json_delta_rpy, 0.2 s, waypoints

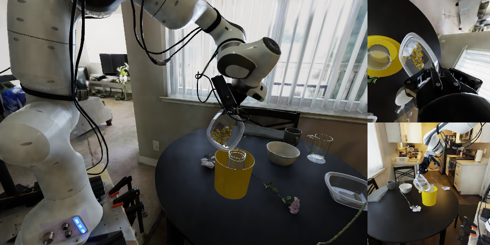R 620 6 333, 14 60 -79, 16 77 61, 14. Camera 59 -512 608, 51 76 -40, 83 -56 0

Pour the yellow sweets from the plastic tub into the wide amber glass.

{"arm": {"position": {"x": -12.3, "y": -17.4, "z": 11.2}, "rotation": {"roll": 8.1, "pitch": -0.7, "yaw": 1.4}, "grip": 0.00}}
